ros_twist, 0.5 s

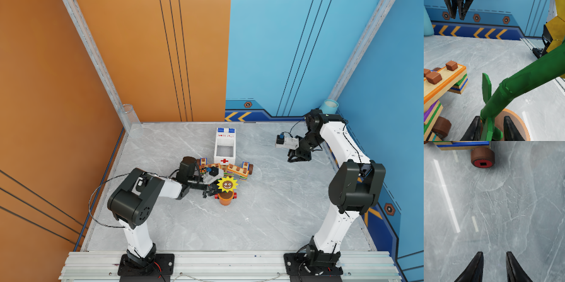R 375 -278 158, 9 31 -95, 97 -25 1, 27. L 269 7 100, -3 -97 -24, -100 2 5, 27. Camera -135 58 871, 65 1 -76, 0 -100 -1

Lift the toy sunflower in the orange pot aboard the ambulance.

right_twist: {linear: {x: 0.000, y: 0.000, z: 0.000}, angular: {x: 0.00, y: 0.00, z: 0.00}}
right_gripper: {position: 0.027}
left_twist: {linear: {x: 0.000, y: 0.001, z: -0.001}, angular: {x: 0.00, y: 0.00, z: 0.00}}
left_gripper: {position: 0.027}
